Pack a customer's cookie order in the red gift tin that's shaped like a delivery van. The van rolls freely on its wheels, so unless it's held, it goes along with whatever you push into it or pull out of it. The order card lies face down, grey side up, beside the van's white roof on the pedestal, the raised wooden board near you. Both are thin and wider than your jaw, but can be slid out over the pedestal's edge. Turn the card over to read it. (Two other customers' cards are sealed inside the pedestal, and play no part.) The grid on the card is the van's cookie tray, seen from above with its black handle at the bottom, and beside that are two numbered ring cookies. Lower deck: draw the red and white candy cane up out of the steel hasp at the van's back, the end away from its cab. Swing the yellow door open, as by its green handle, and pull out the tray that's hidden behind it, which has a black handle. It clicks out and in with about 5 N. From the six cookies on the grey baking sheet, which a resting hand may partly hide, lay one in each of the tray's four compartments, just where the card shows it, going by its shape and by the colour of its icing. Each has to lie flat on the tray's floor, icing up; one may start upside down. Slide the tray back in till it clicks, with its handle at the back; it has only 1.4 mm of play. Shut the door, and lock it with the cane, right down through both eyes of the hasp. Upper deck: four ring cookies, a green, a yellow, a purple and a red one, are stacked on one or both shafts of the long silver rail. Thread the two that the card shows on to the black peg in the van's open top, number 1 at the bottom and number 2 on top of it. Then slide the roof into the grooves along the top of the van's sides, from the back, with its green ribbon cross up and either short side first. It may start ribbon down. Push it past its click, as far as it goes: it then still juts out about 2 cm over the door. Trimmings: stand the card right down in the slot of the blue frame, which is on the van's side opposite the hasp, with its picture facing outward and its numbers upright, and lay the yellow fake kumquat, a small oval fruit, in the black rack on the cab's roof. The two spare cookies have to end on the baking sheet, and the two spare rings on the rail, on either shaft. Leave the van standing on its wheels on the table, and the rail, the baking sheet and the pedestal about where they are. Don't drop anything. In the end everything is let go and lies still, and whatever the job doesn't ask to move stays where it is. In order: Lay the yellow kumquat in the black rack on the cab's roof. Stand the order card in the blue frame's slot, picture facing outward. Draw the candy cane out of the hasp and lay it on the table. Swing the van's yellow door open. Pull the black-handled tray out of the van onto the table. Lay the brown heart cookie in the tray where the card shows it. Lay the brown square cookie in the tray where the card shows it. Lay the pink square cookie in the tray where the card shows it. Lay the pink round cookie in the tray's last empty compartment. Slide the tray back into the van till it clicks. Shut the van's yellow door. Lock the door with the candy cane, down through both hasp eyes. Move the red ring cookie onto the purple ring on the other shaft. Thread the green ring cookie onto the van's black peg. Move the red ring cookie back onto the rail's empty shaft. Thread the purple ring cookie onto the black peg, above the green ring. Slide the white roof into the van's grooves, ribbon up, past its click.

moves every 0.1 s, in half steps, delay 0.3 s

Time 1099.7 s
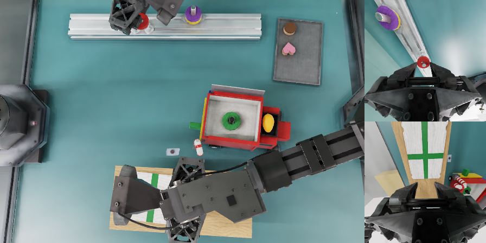C577 R495673249500600501512499599053 L465687359500600499458499409040

L496516500
L497516501
L497518501
L496512500
